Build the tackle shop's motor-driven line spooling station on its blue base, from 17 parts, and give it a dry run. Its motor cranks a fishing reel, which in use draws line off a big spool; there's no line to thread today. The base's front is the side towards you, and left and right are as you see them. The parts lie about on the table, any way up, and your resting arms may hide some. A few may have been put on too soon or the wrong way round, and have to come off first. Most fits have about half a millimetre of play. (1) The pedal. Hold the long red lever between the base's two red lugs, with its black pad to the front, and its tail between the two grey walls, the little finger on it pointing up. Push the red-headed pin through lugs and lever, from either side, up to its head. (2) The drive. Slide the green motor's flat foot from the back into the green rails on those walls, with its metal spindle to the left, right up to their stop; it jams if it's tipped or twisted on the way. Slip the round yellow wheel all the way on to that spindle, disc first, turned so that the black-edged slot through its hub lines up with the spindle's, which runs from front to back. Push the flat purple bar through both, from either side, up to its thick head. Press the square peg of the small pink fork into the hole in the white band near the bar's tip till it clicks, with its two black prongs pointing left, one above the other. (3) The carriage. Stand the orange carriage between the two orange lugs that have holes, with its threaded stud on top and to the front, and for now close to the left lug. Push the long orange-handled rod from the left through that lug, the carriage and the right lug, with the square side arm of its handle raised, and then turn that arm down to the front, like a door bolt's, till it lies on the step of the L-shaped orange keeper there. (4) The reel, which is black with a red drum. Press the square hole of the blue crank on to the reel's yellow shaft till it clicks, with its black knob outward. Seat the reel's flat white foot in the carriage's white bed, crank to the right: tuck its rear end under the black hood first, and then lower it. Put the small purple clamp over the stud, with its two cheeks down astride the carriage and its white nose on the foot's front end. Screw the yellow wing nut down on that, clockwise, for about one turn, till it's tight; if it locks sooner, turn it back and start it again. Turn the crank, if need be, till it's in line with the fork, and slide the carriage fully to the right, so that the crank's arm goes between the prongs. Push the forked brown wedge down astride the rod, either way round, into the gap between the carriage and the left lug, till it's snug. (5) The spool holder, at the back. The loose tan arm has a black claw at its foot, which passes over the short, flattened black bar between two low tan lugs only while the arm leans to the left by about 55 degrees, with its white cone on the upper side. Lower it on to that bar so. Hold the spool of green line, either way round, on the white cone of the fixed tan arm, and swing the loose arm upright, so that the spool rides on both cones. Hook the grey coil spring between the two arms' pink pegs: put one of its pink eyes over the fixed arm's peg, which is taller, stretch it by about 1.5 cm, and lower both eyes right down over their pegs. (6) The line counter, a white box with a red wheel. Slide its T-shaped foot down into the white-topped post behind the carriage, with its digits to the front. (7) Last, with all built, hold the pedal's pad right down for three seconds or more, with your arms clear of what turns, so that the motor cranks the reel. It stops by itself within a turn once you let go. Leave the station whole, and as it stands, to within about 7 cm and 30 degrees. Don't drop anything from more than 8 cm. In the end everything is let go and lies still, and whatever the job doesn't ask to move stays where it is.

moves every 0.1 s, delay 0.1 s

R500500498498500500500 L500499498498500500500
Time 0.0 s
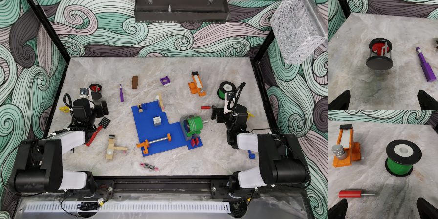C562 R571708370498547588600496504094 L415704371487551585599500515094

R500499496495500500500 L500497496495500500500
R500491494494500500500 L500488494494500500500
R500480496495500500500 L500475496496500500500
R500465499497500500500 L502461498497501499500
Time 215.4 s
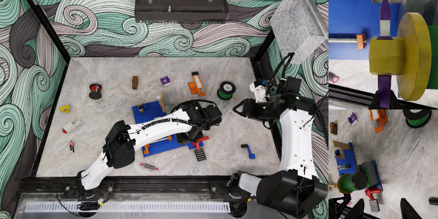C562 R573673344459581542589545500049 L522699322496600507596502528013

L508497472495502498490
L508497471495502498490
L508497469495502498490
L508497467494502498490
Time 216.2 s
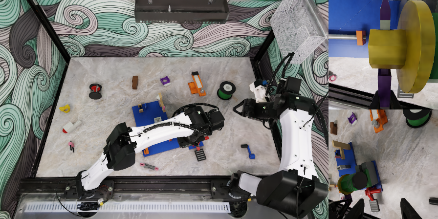C562 R573673344459581542589545500049 L523700320495599510595502530013

L509495462492503497490
L509495462492503497490
L509495462492503497490
L508495465492503497490
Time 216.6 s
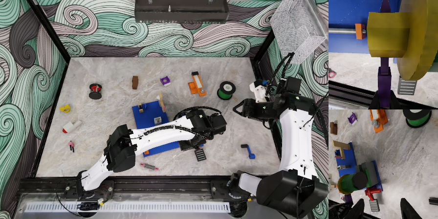C562 R573673344459581542589545500049 L524700317495599510595502530013

L508495466492503497490
L507494466492503497490
L507494467492503497490
L507494466492504497490
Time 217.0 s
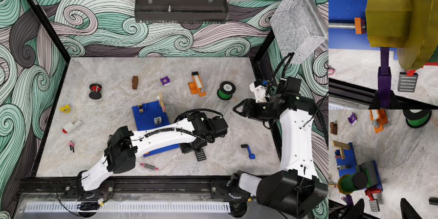C562 R573673344459581542589545500049 L524700314495599510595502530013

L507494465492504497490
L507494467492504497490
L506494468492504497490
L506494471492504497490
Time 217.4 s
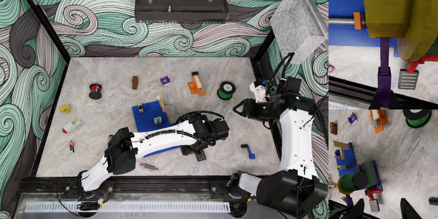C562 R573673344459581542589545500049 L525700313495599510595502530013

L505494472492504497490
L505494472492504497490
L505494472492504497490
L505494474493503497490
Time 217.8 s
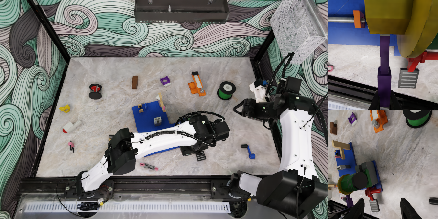C562 R573673344459581542589545500049 L525700311495599509596502529013

L504495480494502498490
L502496490496501498490
L498498498
L497498503
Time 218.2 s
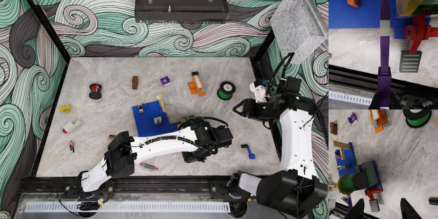C562 R573673344459581542589545500049 L528699304499600503597500526013

L496498504
L496500505
L496501504
L496501503
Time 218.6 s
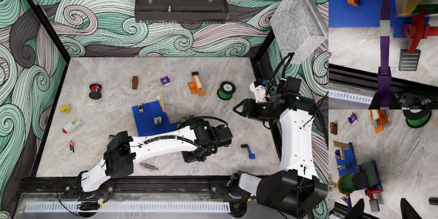C562 R573673344459581542589545500049 L527698304499600503597500526013

L497501502
L497501501
L498500501
L498500501
